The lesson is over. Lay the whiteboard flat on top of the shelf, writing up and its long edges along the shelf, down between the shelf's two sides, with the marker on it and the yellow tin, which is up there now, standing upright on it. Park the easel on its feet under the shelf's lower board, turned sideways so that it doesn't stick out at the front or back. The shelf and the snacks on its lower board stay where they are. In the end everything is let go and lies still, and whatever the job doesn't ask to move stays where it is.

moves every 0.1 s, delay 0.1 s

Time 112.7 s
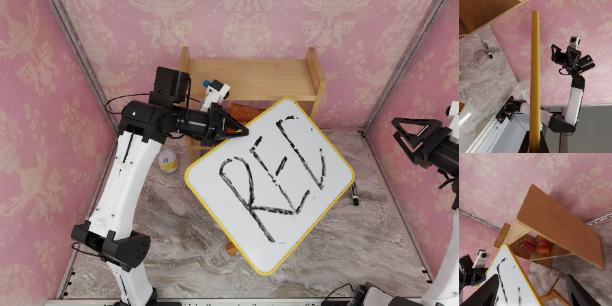C551 R593602354446510584552582524072 L508604352596529505529410469009

R477466473491490518500 L493437498498499482492
R484479481492493515500 L495448496501501485492
R480482480492493514500 L494452499501500486492
R474482478491492514500 L494454503501500487492
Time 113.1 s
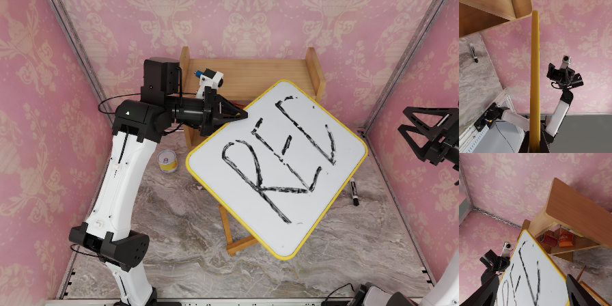C551 R587591347439505579539589524072 L507595356598520509521404480009

R467475472492491514500 L494455508500499486492
R471478475494492510500 L494460506502499488492
R467484475492491511500 L495465510501499489492
R465489476490490512500 L495470515499499489492
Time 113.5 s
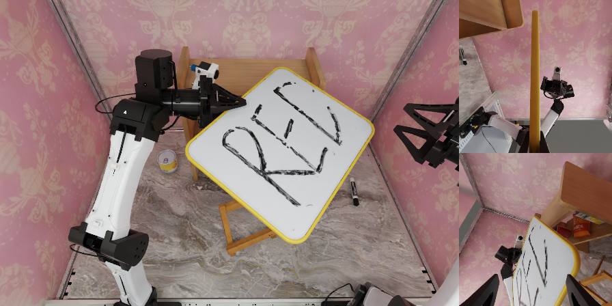C551 R580584341434503575527594521072 L506589359598513512514402486009

R463492477488489513500 L495472519497498489492
R475494483491493509500 L495475516500498491492
R479495485492495508500 L495476514501498492492
R482498488492497507500 L495477511502498492492
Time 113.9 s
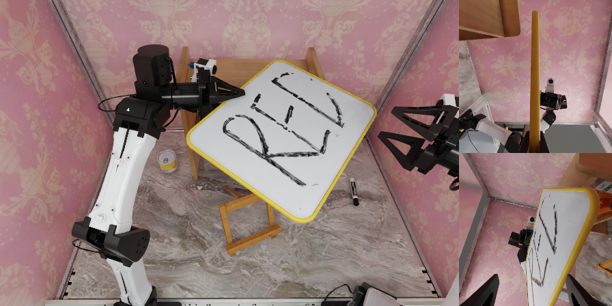C551 R570582335425502566516598515072 L506587364599508514509401495009

R481500489492496507500 L495476510502498492492
R484501491493497506500 L494476509503498492492
R489502494494498505500 L494476507504498493492
R492501497495499504500 L494477507505498494491
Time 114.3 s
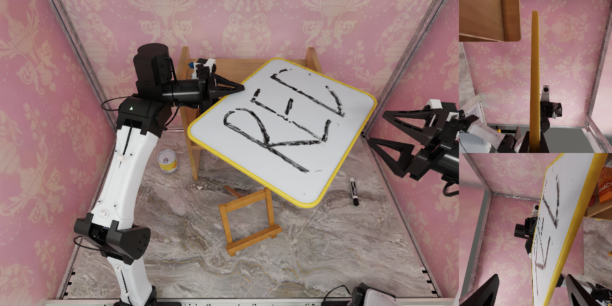C551 R563581331421501561509599509072 L506586368599506515505400501009

R496501499497500503500 L495479505506498495492
R495500498497500502500 L495479505506498495492
R494500497498500502500 L494477505506498494492
R492500495498499502500 L493476505507498494492
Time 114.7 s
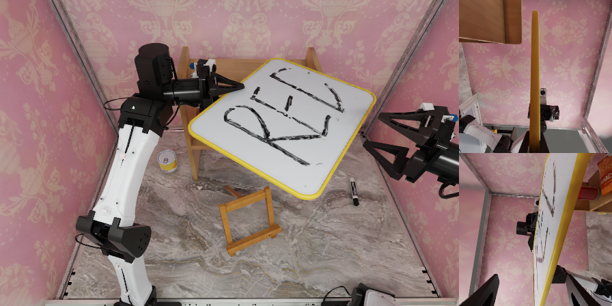C551 R561582330420502559506600505072 L506587370599505515504400505009

R493500495498499502500 L493476506507498494492
R496500497 L494479505506498494492
R498500499 L495480504506498495492
L495480502507498496492
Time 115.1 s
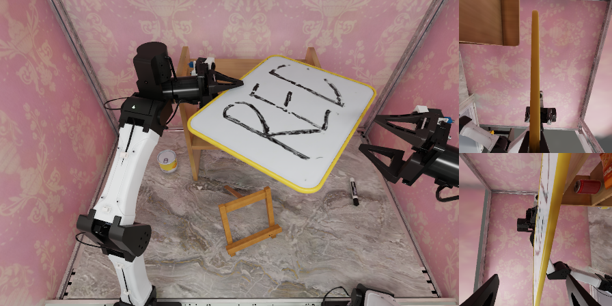C551 R559582329418501558504600503072 L506586371599503515502400506009

L494478500508498496492
L494478499509498496492
L494477499509498496492
L495478498509498496492
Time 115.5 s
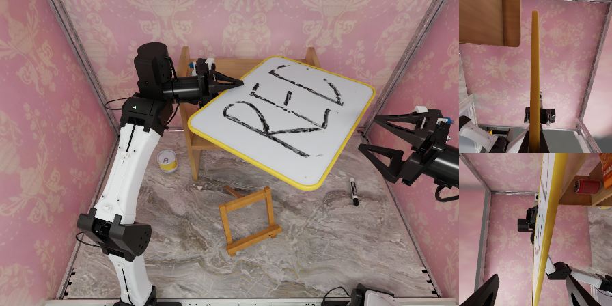C551 R559582329419501558503600502072 L505586372599503516502400507009

L496481498508498497492
L498487498506499498492
L499493499503499499492
L500498500
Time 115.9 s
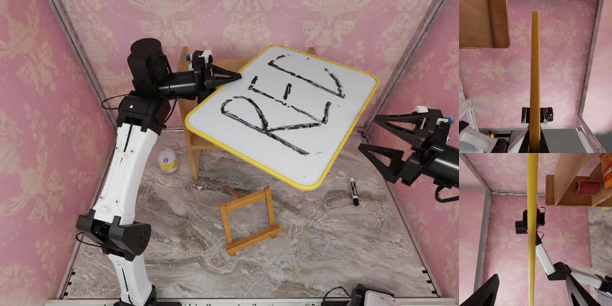C551 R559582329419501558504600503072 L504581371599499516499400500009

L500502502
L500503502
L500503502
L500503502
L500503502
L500503502
L500503502
L500503502
L500503502
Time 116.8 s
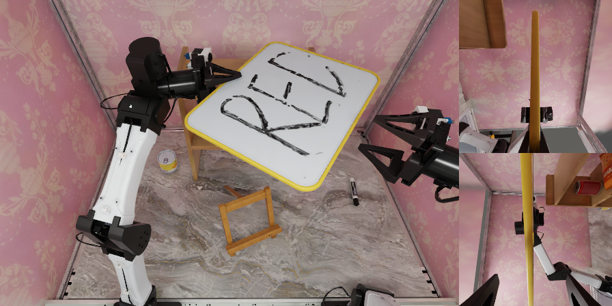C551 R559582329419501558504600503072 L504580371599498516498400499009

L500502501
hold
hold
hold
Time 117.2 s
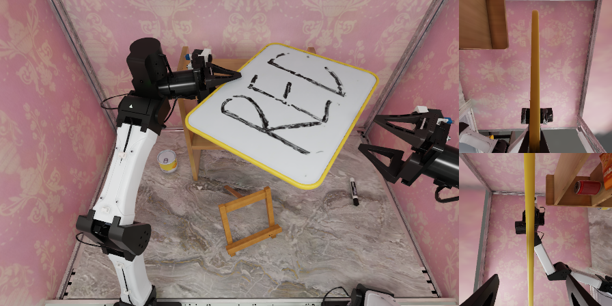C551 R559582329419501558504600503072 L504581371599499517499400500009

hold
hold
R499500502500500500484
R497499503500500500484
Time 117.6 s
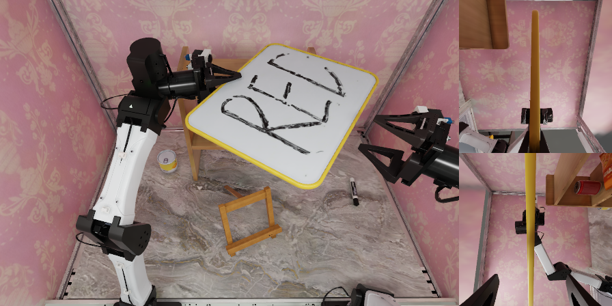C551 R559582329419501558504600503068 L504581371599499517499400501009

R493499508500500501491
R490499512
R487498517
R488497520500504500500
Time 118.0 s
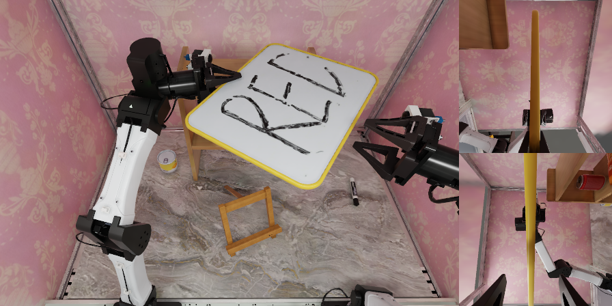C551 R555582328417501555503600504056 L504581371599499517499400500009

R492497522500505500500
R495497521500506500500
R497494516501505500500
R497493512502504501500
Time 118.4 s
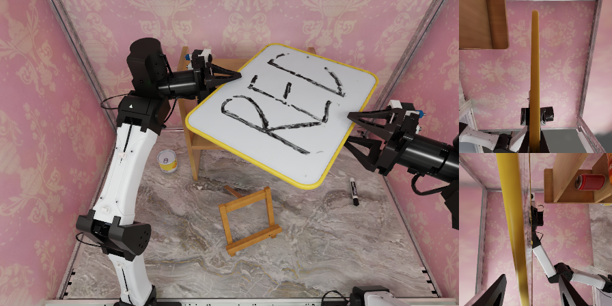C551 R551584335417503555504600499056 L504581371599499517499400500009

R497490507503503501500
R496490505504502501500
R496492507503502501500
R496492508503502500500
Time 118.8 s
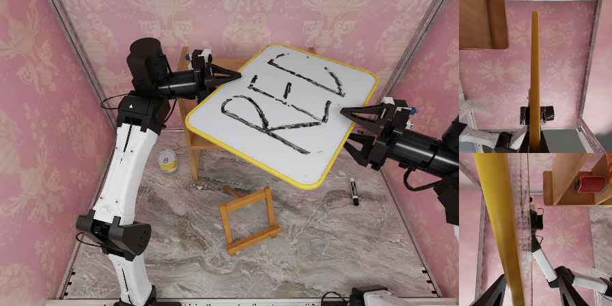C551 R549584338417503556503600499056 L504581371599499517499400500009

R498493507502502500500
R500492504502502500500
R502492501503502500500
R502493499503501501500
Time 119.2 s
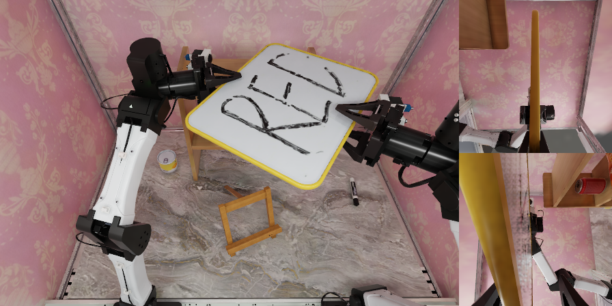C551 R548584340418504557503600499056 L504581371599499517499400500009

R501493499
R501494498
R501495498502501500460
R501496498502501500460
